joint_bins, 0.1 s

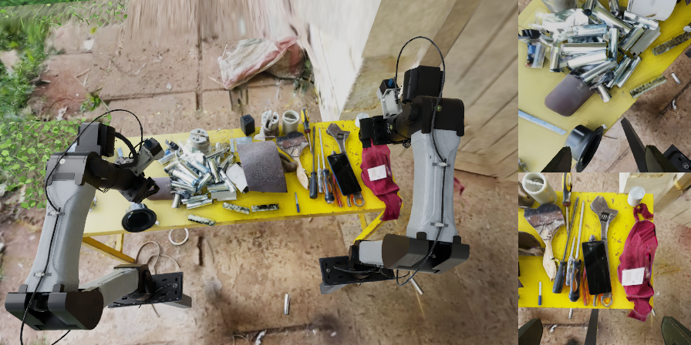R joints -12 78 98 -84 -5 -12, 275 -354 299, 44 0 -90, 2 -100 1, 92. L joints -5 70 76 -79 16 39, 231 245 230, 27 -29 -92, -72 -69 1, 57. Camera -133 -22 948, 45 -3 -89, -9 -100 -2

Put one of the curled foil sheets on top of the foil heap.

128 128 128 128 128 128 255 121 129 123 131 130 136 137
